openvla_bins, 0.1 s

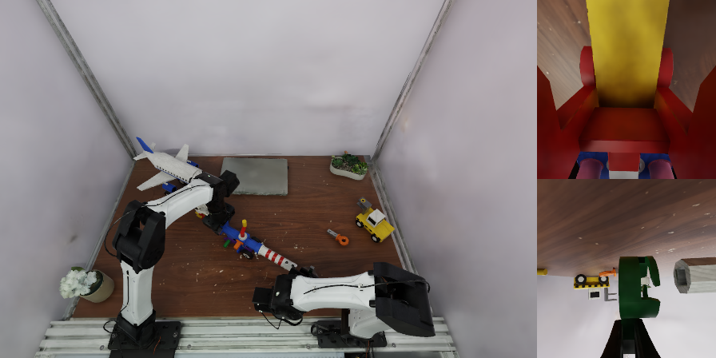R 129 287 789, 38 -14 91, -85 -44 28, 11. L -171 175 934, -1 64 77, 53 -65 54, 52. Camera 896, 1 -63 -78

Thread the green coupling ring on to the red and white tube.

128 128 128 128 128 128 0 128 128 128 128 128 128 102
